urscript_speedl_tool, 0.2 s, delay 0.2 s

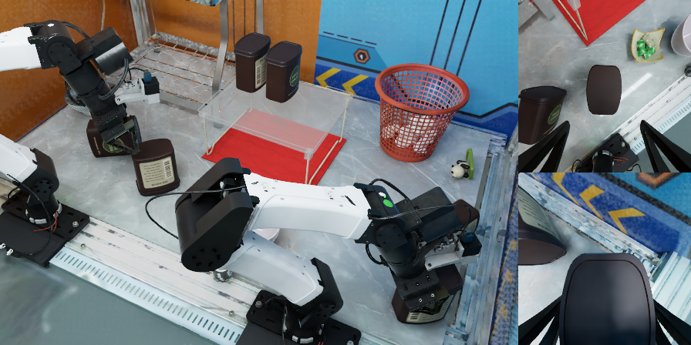R 290 730 491, 49 87 8, 13 1 -99, 94. L -275 644 805, 33 94 10, 39 -4 -92, 94. Camera 807, 0 68 73, 100 0 0

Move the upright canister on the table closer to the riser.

speedl(in_tool([-0.001, 0.000, 0.003, 0.00, 0.00, 0.00]), a=5) # right
rq_move(1) # right
speedl(in_tool([-0.008, 0.006, 0.012, -0.03, -0.02, 0.02]), a=5) # left
rq_move(0) # left
